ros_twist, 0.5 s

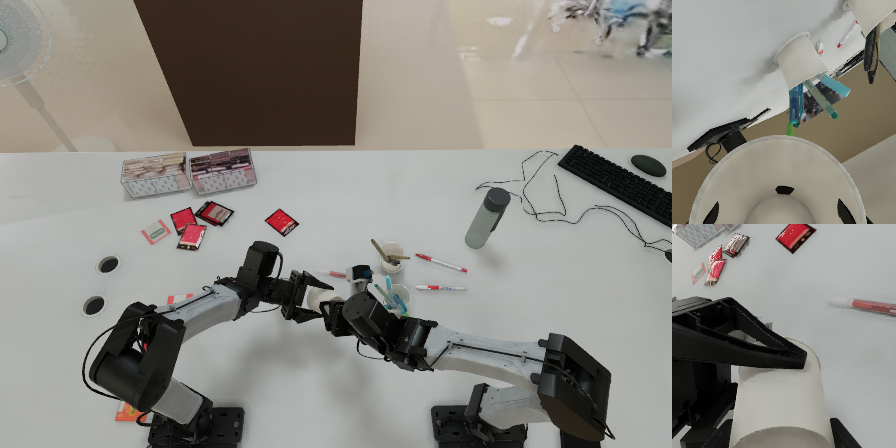R 223 8 145, 61 54 -58, 24 -82 -52, 55. L 244 29 123, -3 -91 -40, 78 -27 56, 63. Camera -128 7 976, 57 -1 -82, -1 -100 0

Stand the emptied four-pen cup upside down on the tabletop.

right_twist: {linear: {x: -0.004, y: 0.000, z: -0.002}, angular: {x: 0.00, y: 0.00, z: 0.01}}
right_gripper: {position: 0.053}
left_twist: {linear: {x: 0.000, y: 0.000, z: 0.000}, angular: {x: 0.00, y: 0.00, z: 0.00}}
left_gripper: {position: 0.095}
